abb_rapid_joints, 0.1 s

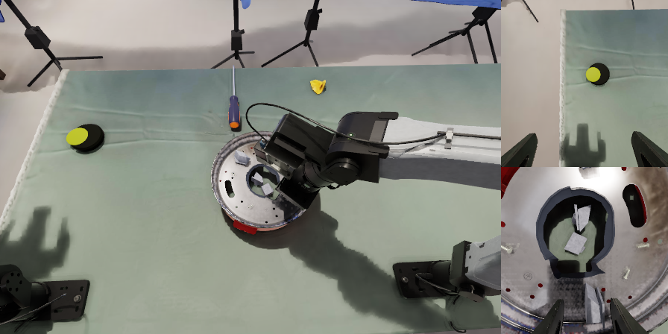R joints 61 103 76 -52 6 9, 194 -106 79, 19 13 -97, 78 -62 7, 46. L joints 13 78 99 -84 7 11, 282 467 301, 47 -2 -88, -1 -100 2, 92. Camera -9 12 589, 45 -5 -89, -5 -100 3
T_ROB_R: MoveAbsJ [61.3,102.8,76.2,-51.7,5.8,8.7], vmax, fine, tool0;
T_ROB_R: g_MoveTo 46.0;
T_ROB_L: MoveAbsJ [12.9,78.2,99.0,-83.6,7.1,11.4], vmax, fine, tool0;
T_ROB_L: g_MoveTo 92.2;

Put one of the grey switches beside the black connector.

T_ROB_R: MoveAbsJ [60.5,103.2,73.4,-50.2,5.4,8.5], vmax, fine, tool0;
T_ROB_R: g_MoveTo 45.7;
